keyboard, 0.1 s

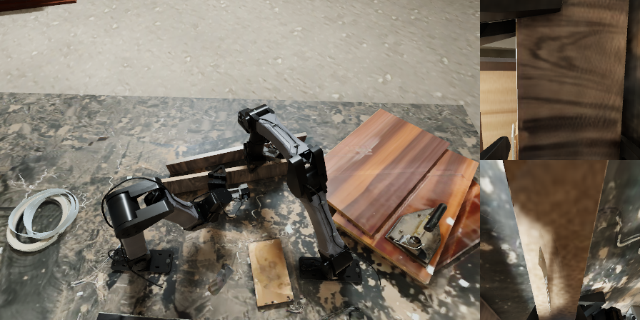R 41 835 452, -12 95 -29, 20 -26 -94, 18. L -64 847 422, 18 34 92, 8 93 -36, 91. Camera 897, 0 86 51, 100 0 0

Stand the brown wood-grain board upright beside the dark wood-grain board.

R> a1 r6 s1 j1 x18 L> a2 r3 k3
